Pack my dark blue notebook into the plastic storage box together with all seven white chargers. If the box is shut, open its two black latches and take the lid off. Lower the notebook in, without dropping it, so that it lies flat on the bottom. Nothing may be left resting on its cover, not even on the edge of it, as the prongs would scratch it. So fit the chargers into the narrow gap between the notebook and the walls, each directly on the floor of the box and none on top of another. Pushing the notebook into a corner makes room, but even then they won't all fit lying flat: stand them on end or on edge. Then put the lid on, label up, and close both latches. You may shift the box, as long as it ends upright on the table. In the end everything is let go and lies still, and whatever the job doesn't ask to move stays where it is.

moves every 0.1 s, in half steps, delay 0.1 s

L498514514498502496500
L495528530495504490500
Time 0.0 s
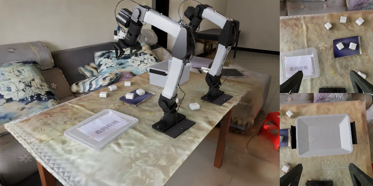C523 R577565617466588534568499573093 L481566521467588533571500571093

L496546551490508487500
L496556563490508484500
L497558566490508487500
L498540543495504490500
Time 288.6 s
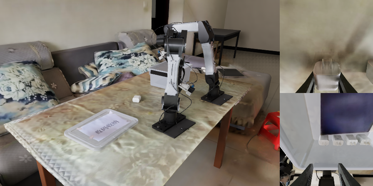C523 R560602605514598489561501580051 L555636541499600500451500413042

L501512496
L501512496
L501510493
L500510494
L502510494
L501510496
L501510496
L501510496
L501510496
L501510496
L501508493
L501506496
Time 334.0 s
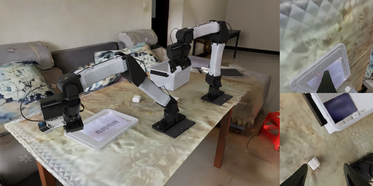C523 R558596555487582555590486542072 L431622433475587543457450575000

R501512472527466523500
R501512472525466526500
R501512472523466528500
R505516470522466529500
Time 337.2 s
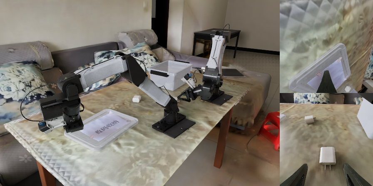C523 R561628537421544542549504587072 L431622433475587543457450575000

R498506509508500497500
R498506509508500497500
R498506509508500497500
R499506507508502497500
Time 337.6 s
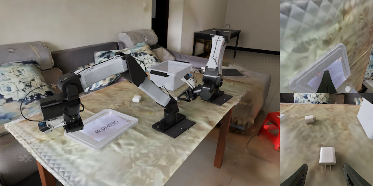C523 R561628537421544542548503587072 L431622433475587543457450575000

R499506507507502498500
R498506506507502498500
R498506506507502498500
R498506506507502498500
R498506506
R498506506
R498506506
R496504505
R496504505
R497502503
hold
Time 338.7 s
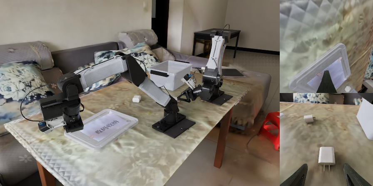C523 R561629537421543543549501587072 L431622433475587543457450575000

R497502503
hold
hold
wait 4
R497498497
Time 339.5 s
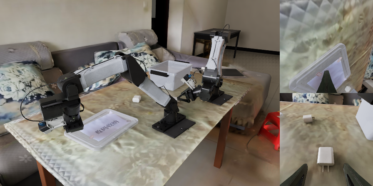C523 R561629538421543544549500587072 L431622433475587543457450575000

R498498496
R498498496
R497498495
R497498495
R497498495
R493502496
R488506498
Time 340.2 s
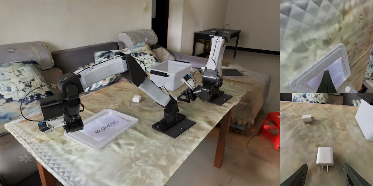C523 R561629538422543545550499587072 L431622433475587543457450575000

R483514501
R481524510
R493522515508498494500
R497524521513496490500
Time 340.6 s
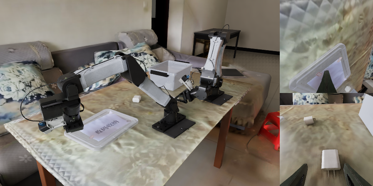C523 R557631538421543545551505586072 L431622433475587543457450575000

R495524515508496494500
R497524516509496492500
R500522516511496491500
R500522513509496492500
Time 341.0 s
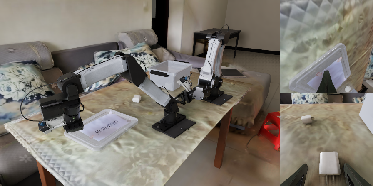C523 R555633539421542545551504586072 L431622433475587543457450575000

R500524513506496492500
R502522513506496492500
R502520513508496491500
R502520510506496492500
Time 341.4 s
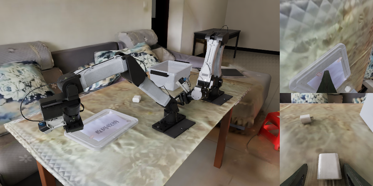C523 R553635540421541545551503586072 L431622433475587543457450575000

R503518508505496491500
R506516508505496491500
R506514505504496493500
R507514504502496494500
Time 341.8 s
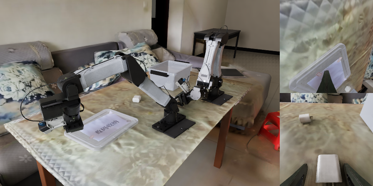C523 R553636541421541546551502586072 L431622433475587543457450575000

R507514504502496494500
R509512505501496493500
R509510505501496493500
R507510504501496493500
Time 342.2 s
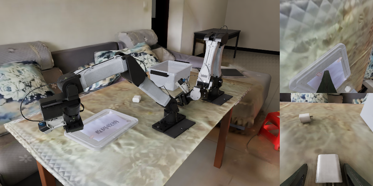C523 R553636541421541546551501586073 L431622433475587543457450575000

R506510502500496494500
R506510502500496494500
R506510502500498494500
R509510502500498494500
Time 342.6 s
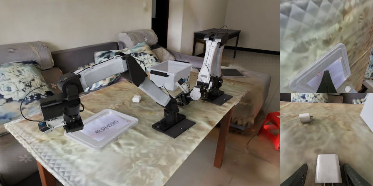C523 R553636541421541546551501586073 L431622433475587543457450575000

R507510501500498494500
R507508501500498494500
R506508500
R504508498
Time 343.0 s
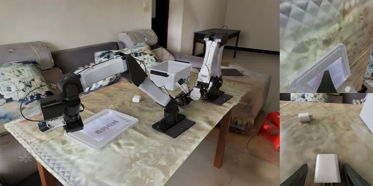C523 R553636541421541546551500586073 L431622433475587543457450575000

R504508498
R506508500
R504508498
R504508498
R504508498
R504508498
R504508498
R506510500498496496500
R506510500498496496500
R507508501
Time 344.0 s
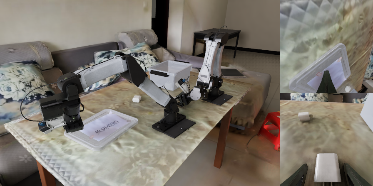C523 R553637541422542545550500586073 L431622433475587543457450575000

R504506501
R503502503
R502500501
hold
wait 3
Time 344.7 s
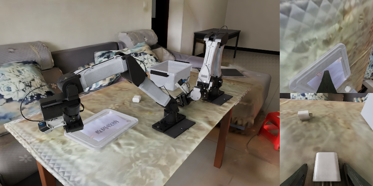C523 R554637541422543545550500587073 L431622433475587543457450575000

R502500501500500500491
R500498500499500502491
R500498500499500502482
R500498500499500502482
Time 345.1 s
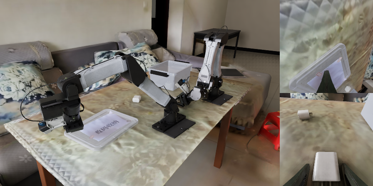C523 R554637541422543545549499587057 L431622433475587543457450575000

R500498500499500502482
R500498500499500502482
R500498500499500502482
R500498500499500502482
